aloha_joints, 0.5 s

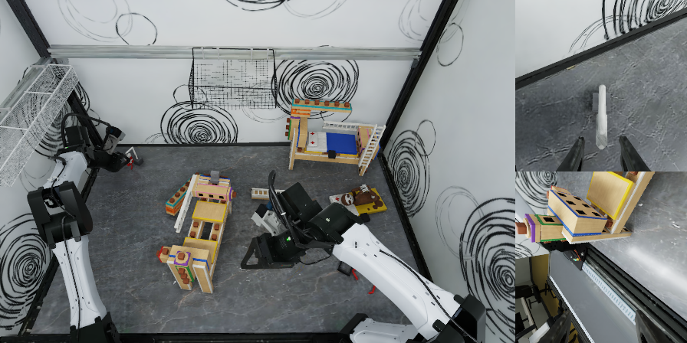R joints 39 70 66 -61 -38 28, 144 -56 230, -12 68 -72, 28 -67 -68, 56. L joints 19 145 127 -36 30 36, 609 424 76, 63 -32 -70, -45 -89 0, 32. Camera -131 -49 897, 64 -2 -77, -1 -100 1
[0.335, 2.539, 2.211, -0.632, 0.523, 0.620, 0.36, 0.677, 1.223, 1.156, -1.062, -0.658, 0.492, 0.62]

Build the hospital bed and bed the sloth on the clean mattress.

[0.316, 2.629, 2.278, -0.605, 0.530, 0.628, 0.35, 0.674, 1.224, 1.162, -1.056, -0.661, 0.488, 0.62]
